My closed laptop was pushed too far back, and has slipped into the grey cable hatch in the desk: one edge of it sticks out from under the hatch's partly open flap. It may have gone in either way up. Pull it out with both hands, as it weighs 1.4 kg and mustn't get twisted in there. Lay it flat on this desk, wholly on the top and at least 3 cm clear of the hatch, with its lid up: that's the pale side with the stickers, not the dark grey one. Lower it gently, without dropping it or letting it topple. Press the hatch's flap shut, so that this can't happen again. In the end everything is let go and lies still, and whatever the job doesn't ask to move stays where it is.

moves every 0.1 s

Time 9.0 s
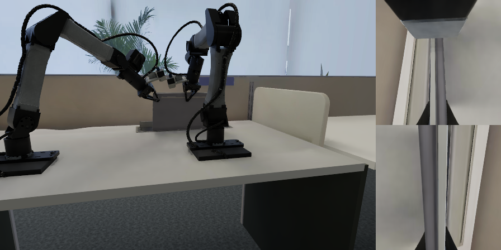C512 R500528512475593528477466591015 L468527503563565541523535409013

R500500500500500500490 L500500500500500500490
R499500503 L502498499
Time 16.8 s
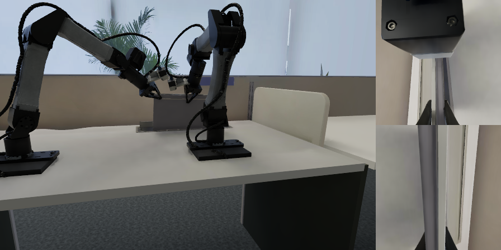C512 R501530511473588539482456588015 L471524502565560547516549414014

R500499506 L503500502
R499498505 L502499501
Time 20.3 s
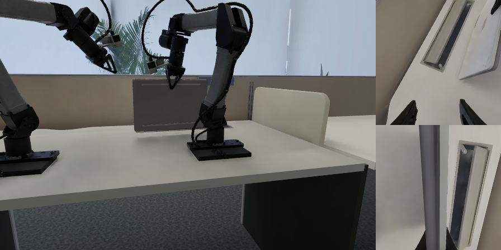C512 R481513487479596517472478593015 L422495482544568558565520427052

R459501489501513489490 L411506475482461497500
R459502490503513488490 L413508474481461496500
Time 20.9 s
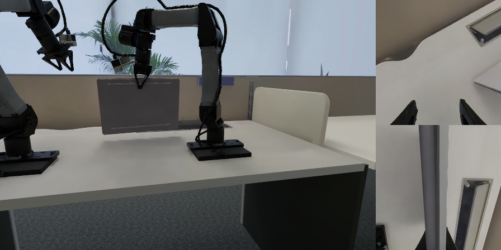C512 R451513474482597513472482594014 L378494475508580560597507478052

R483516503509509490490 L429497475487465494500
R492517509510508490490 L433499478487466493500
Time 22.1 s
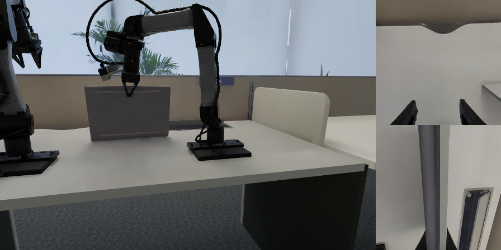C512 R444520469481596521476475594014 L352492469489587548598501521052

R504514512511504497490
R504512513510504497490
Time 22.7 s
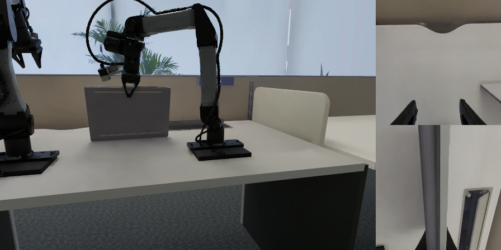C512 R444520468480595523476473593014 L353492468490587548598500521052

R503512514509504496490
R503511515508503496490
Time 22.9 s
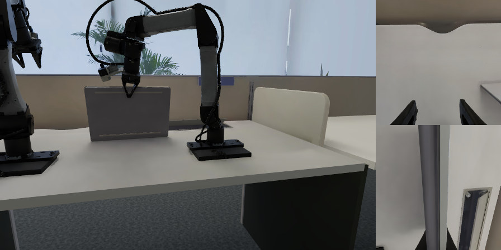C512 R444520468479595524476472593014 L353492468490587548598500521052

R503511515508503496490
R503511516507503495490
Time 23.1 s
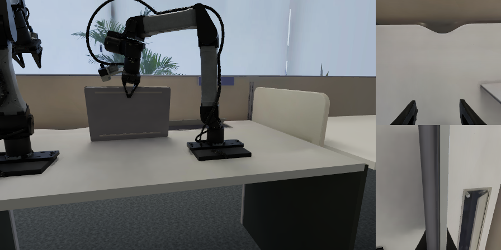C512 R444520468479595524477471593014 L353492468490587548598500521052

R503511516507503495490
R503511515507503495490
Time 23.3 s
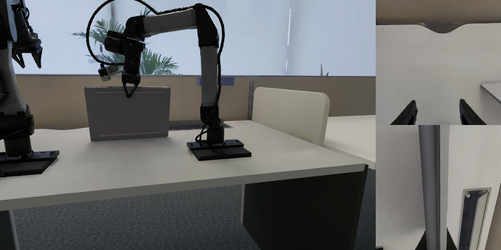C512 R444520468479595524477471593014 L353492468490587548598500521052

R503511515507503495490
R523515502509504488490
R544519488511504482490
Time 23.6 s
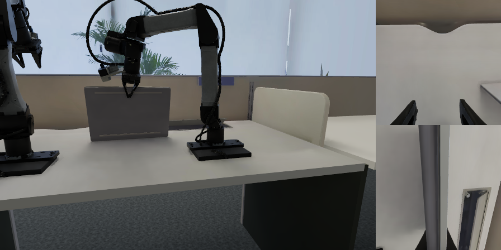C512 R444520467478594526477469592014 L353492468490587548598500521052

R542519483523505487490
R540517482532506492490
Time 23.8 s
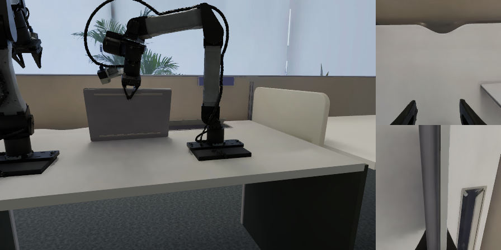C512 R445522462476590536478459588014 L353492468490587548598500521052

R537515483537506496490
R533512488541505499490
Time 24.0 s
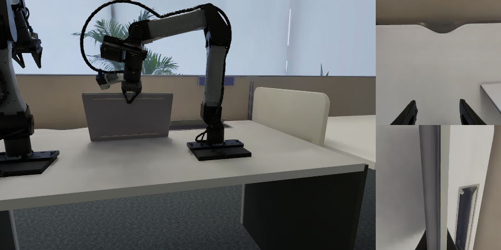C512 R447525455473583549480445581014 L353492468490587548598500521052

R530509492543504501490
R527505495546503503490
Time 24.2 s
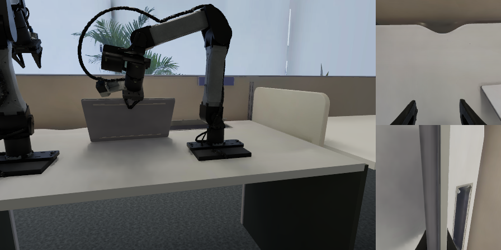C512 R449529449469574559480434572014 L353492468490587548598500521052

R523505497548502503490
R518506499551500503490
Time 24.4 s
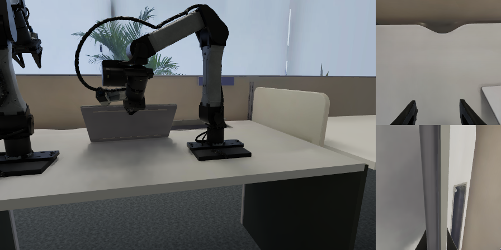C512 R451533444466564569483424562014 L353492468490587548598500521052

R515508500550497501490
R512510500549494498490
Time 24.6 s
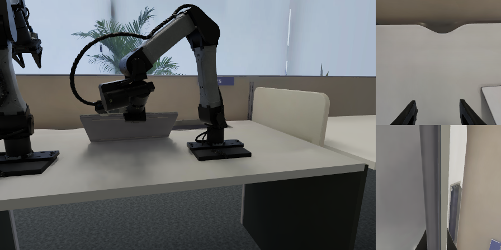C512 R452539439464552578486415551014 L353492468490587548598500521052

R512511507535495493514
R512511512521496488512
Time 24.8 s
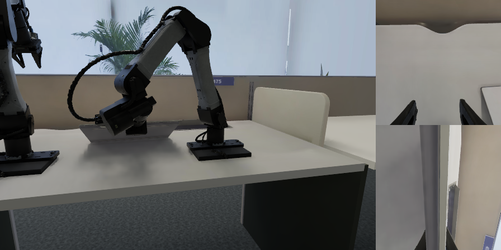C512 R452545436462545581488411544021 L353492468490587548598500521052

R513507518510498485522
R515504522507499484511
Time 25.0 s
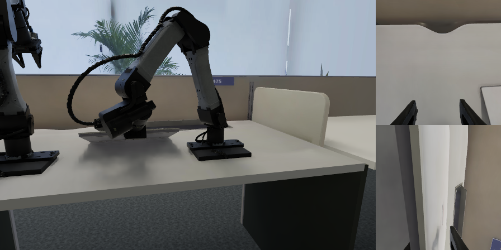C512 R452549435462550578487414549035 L353492468490587548598500521052

R517504525505499483517
R519502527504500483511
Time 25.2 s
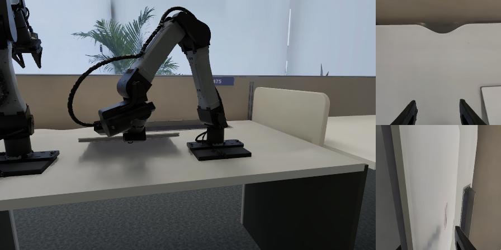C512 R452552434463556574486418555046 L353492468490587548598500521052

R520503528504500483516
R522505529504501483510
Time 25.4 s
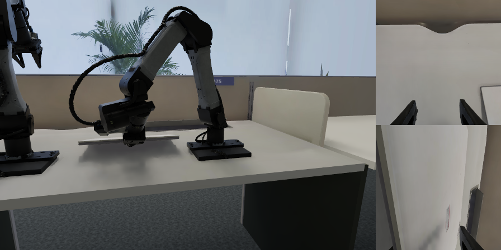C512 R451554434464562570484422561056 L353492468490587548598500521052

R523506529504501483509
R524505529504501484500
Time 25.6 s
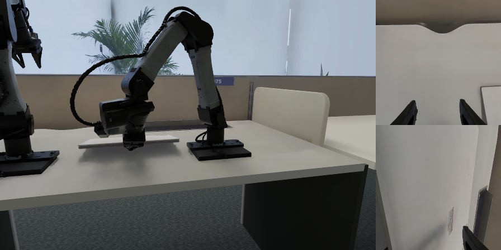C512 R451556434465567565483427566062 L353492468490587548598500521052

R526504529505501484500
R527504529505502484500
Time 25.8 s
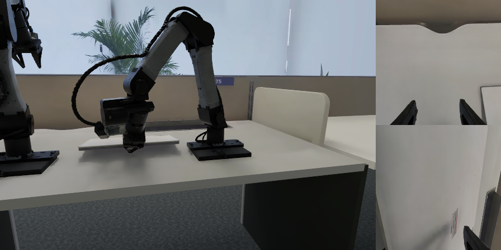C512 R451558434466572561482432571063 L353492468490587548598500521052

R528503529507502484500
R529501529509502484500
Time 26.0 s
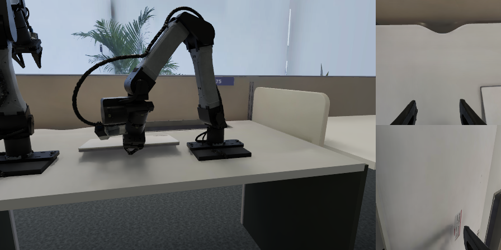C512 R451560434467575557481435574063 L353492468490587548598500521052

R531499527512502485500
R535501525514503484500
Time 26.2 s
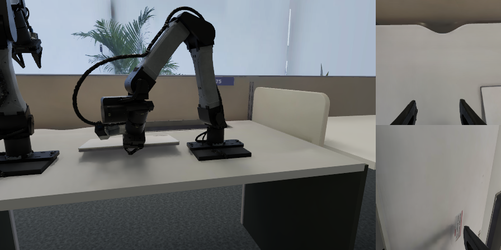C512 R451560434467576557481436574063 L353492468490587548598500521052

R538504521514503483500
R541507517513503482500
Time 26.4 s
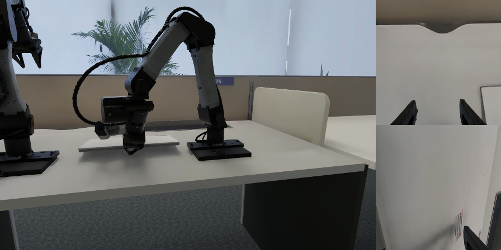C512 R452560434467576557482436575063 L353492468490587548598500521052

R543509513513503480500
R545511510513503479500
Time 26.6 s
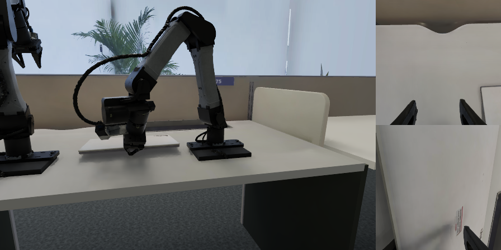C512 R452560432467576556482436575063 L353492468490587548598500521052

R545511509513503478500
R545511510513504478500
